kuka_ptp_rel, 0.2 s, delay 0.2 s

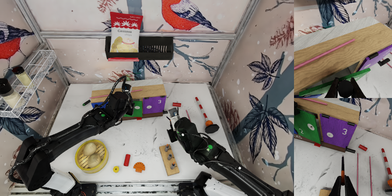R joints 44 47 45 -32 26 4, 252 -168 242, 83 20 -52, 33 -93 17, 5. L joints -41 87 67 -10 -18 -10, 384 43 247, 82 -29 -49, -33 -94 0, 18. Camera -116 -31 883, 63 -2 -77, -1 -100 2

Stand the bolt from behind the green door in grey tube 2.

R: PTP_REL {A1 -1.33, A2 0.64, A3 6.59, A4 -11.22, A5 -4.46, A6 -1.26}
R: GRIP(0.0)
L: PTP_REL {A1 0.05, A2 0.25, A3 0.14, A4 -0.05, A5 0.01, A6 0.08}
L: GRIP(41.6)
